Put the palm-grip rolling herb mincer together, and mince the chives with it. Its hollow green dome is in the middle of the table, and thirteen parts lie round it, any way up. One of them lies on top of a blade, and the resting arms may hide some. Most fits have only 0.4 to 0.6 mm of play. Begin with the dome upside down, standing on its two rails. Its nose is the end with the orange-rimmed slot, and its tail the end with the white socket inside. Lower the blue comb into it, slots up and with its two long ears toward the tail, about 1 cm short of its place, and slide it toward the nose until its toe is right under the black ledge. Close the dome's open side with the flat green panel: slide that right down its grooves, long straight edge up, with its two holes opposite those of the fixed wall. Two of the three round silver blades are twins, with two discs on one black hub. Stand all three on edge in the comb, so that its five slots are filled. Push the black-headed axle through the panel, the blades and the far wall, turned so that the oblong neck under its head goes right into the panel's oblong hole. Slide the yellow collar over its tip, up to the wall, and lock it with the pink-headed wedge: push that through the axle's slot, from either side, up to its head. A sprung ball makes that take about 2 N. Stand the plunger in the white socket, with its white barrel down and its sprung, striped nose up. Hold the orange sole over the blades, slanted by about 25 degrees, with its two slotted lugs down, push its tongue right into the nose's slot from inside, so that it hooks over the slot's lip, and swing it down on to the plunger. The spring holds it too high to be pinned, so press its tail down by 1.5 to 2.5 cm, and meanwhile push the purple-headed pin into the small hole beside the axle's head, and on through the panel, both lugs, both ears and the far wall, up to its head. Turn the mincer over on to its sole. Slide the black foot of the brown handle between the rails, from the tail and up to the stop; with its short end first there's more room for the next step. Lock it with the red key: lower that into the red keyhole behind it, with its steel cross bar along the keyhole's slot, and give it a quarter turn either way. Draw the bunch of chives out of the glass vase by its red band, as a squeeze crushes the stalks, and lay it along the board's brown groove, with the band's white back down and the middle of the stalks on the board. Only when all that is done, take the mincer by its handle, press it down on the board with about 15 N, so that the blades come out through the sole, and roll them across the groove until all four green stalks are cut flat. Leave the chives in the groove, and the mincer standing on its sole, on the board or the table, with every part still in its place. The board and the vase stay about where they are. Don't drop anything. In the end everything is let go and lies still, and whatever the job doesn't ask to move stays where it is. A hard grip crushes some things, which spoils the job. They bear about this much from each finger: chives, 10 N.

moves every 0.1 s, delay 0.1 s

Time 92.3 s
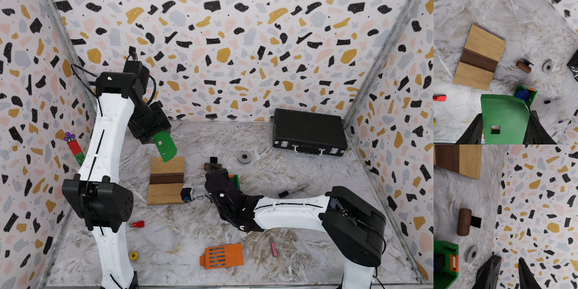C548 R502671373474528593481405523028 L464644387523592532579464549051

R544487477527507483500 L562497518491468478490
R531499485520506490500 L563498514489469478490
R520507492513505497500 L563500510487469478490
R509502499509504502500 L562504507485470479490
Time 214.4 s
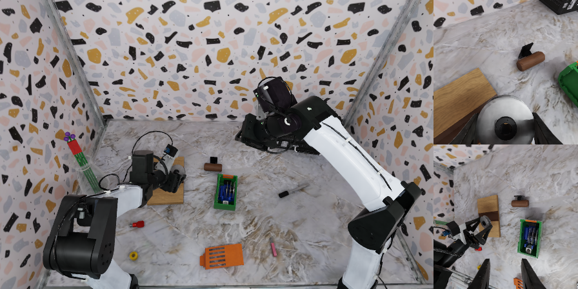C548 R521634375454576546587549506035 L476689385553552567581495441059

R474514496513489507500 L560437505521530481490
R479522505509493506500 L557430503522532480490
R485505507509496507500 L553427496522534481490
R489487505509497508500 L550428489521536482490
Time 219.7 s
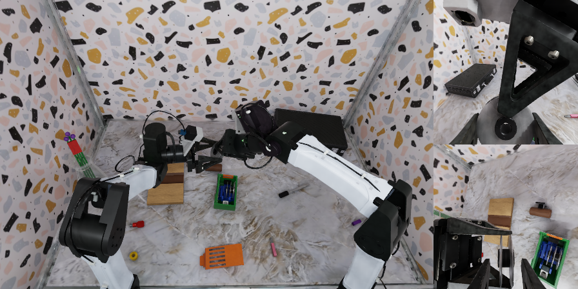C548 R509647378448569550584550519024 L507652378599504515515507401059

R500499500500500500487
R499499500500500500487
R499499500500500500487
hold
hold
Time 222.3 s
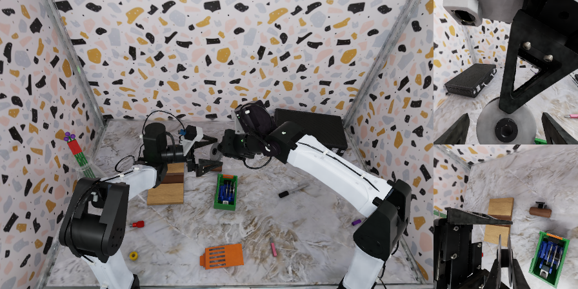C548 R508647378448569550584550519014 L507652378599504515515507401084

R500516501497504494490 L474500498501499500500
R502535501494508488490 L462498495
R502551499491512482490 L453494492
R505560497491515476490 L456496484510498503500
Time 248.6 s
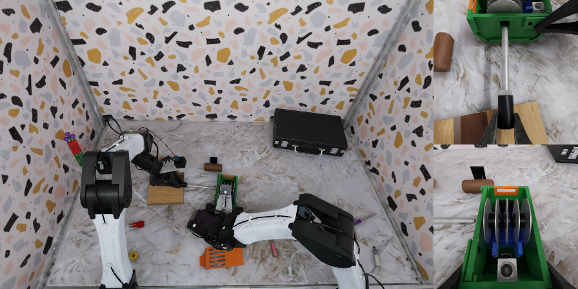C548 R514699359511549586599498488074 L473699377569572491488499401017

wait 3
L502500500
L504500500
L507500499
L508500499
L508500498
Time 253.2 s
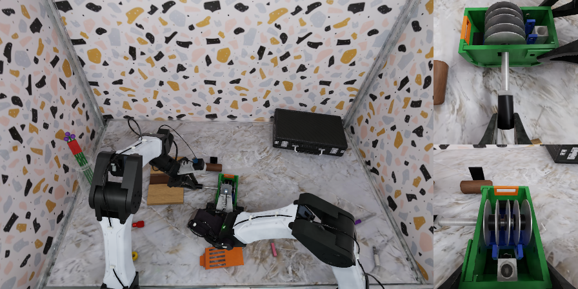C548 R514699360512549586599498488074 L488699376568573490487499401017

L516500499500500499490
L516500500
L514500500
L513500500
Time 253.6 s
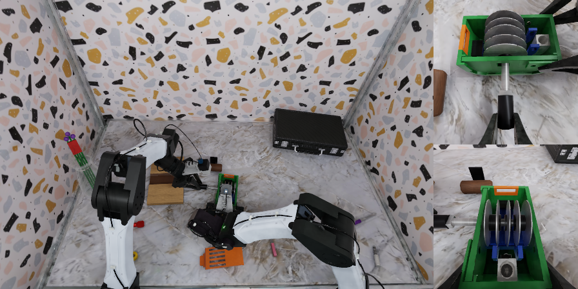C548 R514699360512549586599498488074 L492699375567573490487499401017

L515500500
L517500500
L518501499
L518502499
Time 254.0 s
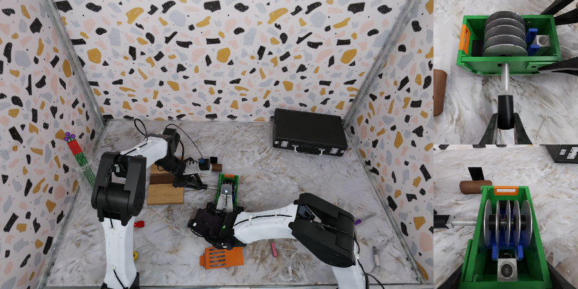C548 R515699360512549586599498487074 L492699375566574491488498401017

L516502499
L510502498
L507502498
L506502498
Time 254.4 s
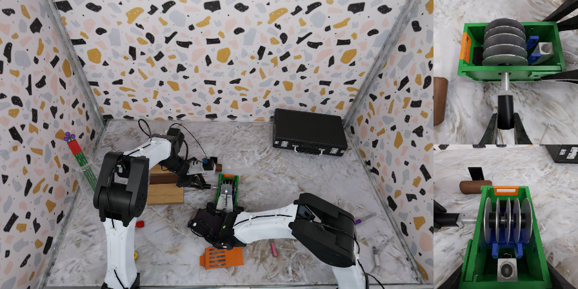C548 R515699360512549586599498487074 L495699376567574491487499401017

L506502498
L506502498
L505501499
L503501499
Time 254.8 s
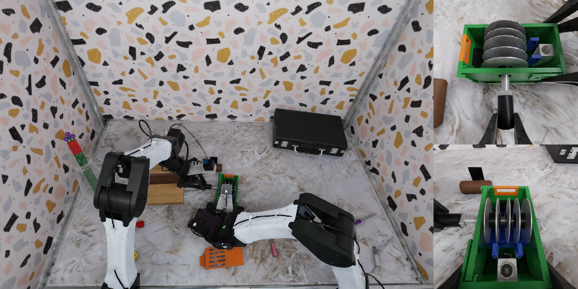C548 R515699360512549586599498487074 L496699375567573491487499401017

L502501499
L502501499
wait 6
L505500499
L509501498
L508501499
L509501499
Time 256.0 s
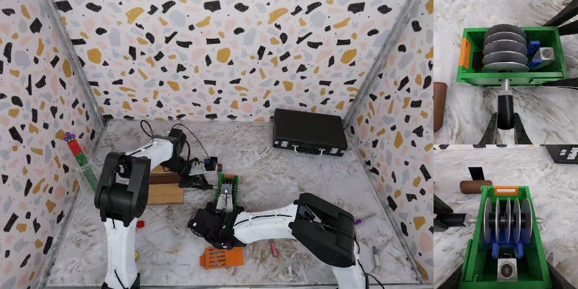C548 R515699360512549586599498488074 L497699375568573491487500401017

L508500499
L508500499
L508500499
L508500499
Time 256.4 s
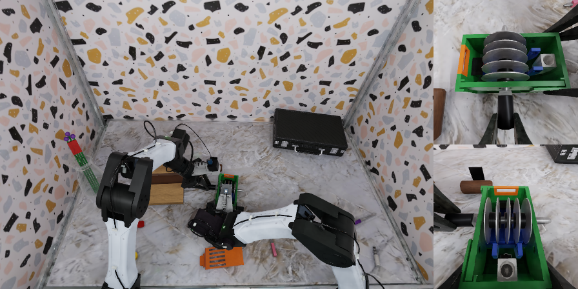C548 R514699360512549586599498488074 L499699375568573491487499401017

L508500499
L507500499
L505500499
L503500500
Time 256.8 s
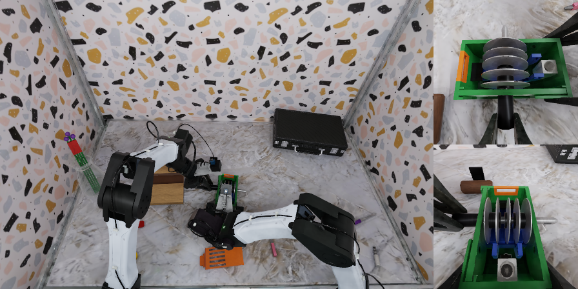C548 R514699360512549586599498488074 L501699375568573491487499401017

L503500500
L503500500
L503500500
L503500500
L503500500
L503500500
L503500500
L503500500
L502500500
L502500499
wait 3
R499500500500500500523
R499500500500499500523
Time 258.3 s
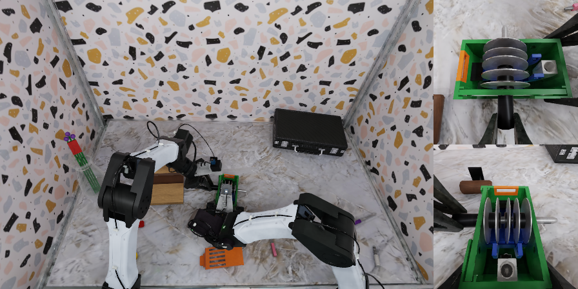C548 R514699360512549586599498488078 L502699374568573490487499401018

R500499500501500499514
R501498501 L492500505
R500497501 L491500505
R500497501 L492500505
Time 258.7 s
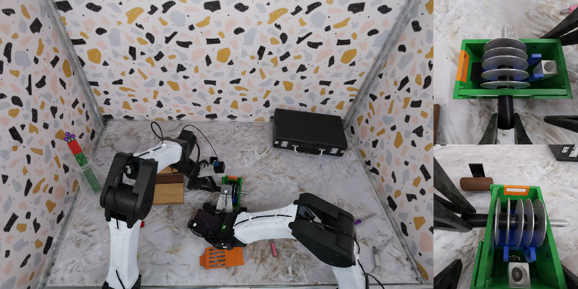C548 R514700360511550586599498489097 L504700373568572489485499401018

R500497501 L494500504
R501498501 L494500504
R501498501 L495500503
R503498501 L497500503
R504499501 L498500502
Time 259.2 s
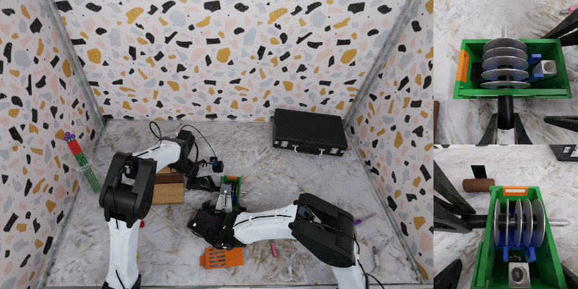C548 R513699360510550586599499489097 L503699373568572489486498401018

R504499501 L498500502
R503499501 L498500502
R503500500 L498500502
R502500500 L499500502
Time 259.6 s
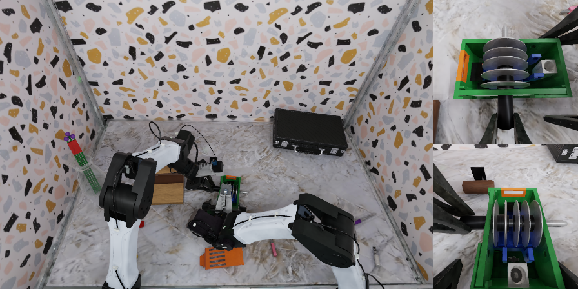C548 R514699360511549587599499488097 L503699373568572489486498401018

R502501500
hold
hold
hold
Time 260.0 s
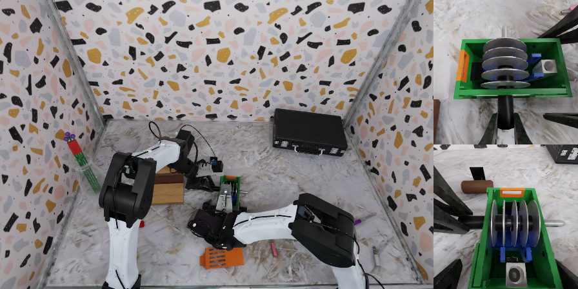C548 R514699360512549587599498488097 L503699373568572489486498401018

L499500501501500501526
L499500501501500501526
L499500501501500502522
hold
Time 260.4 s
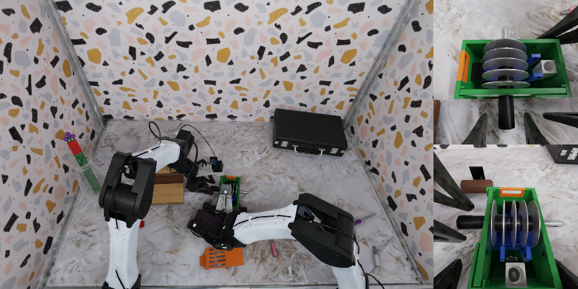C548 R514699360512549586599497488097 L503699373569572489486498401042

hold
hold
hold
hold
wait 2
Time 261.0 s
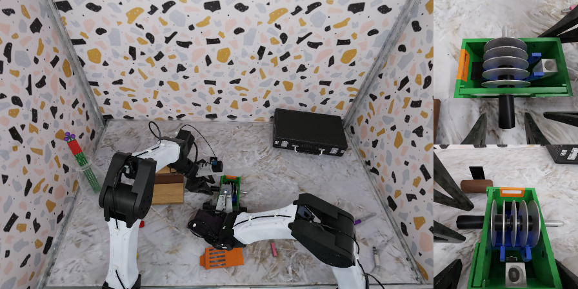C548 R514699360512549586599497488097 L503700374568573489486498401043

hold
hold
L501498501
hold
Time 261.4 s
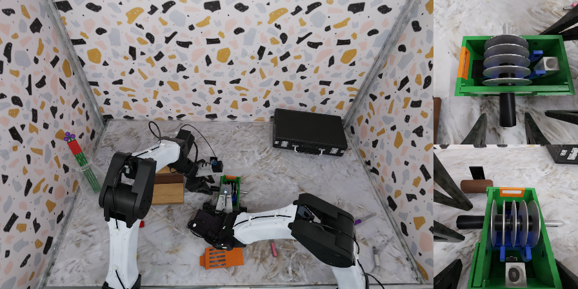C548 R514699360512549586599497488097 L502700374567573490487498401043

hold
R498494491 L491491502
R497489482 L482484503
R496484475 L474473504
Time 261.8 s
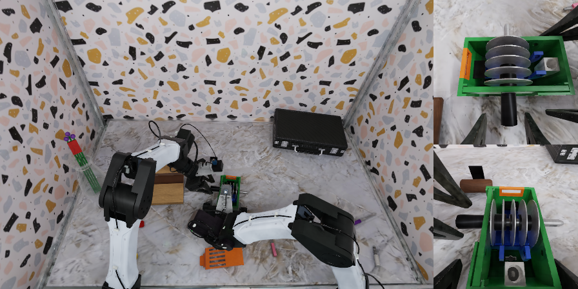C548 R514699359512549586599496488097 L502699375567573490486499401043

R496479472 L466467503
R500480482501502503500 L460471491493492504500
R502481492502502504500 L457478479487486509500
R503482498502502504500 L456490467480479514500
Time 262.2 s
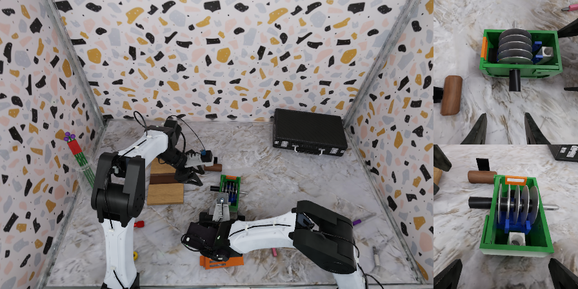C548 R512699351511550586599495490097 L490689377566575494493498400043

R502483500502502504500 L457502460475475517500
R502483501502502504500 L457511456473471518500
R501483501502501504500 L456514457473469519500
R499485501502501504500 L456512457475467520500
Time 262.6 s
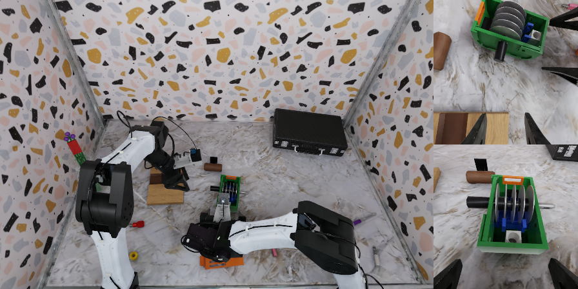C548 R513697351512550586599496489097 L480688369556582493516480403043

R499490501502500503500 L457510458476467520500
R500497500 L458509455477466520500
L459510454478466521500
R501502500 L460510452478465521500
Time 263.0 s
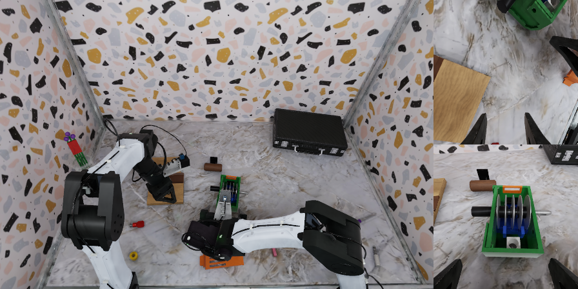C548 R513694351511549587599499488097 L468690358543590491550468419043

R501502500 L461509452479465521500
R501503500 L461509450480465522500
R501503499 L462509449481465522500
R501503499 L463508447482465523500
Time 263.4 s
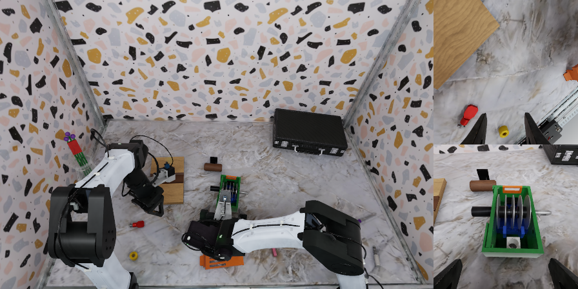C548 R512694351510549587599499488097 L455692344527595487582470450043

R501503499 L464508446483465523500
R501502500 L466508446484465524500
L467507446484466524500
L473506454486472520500
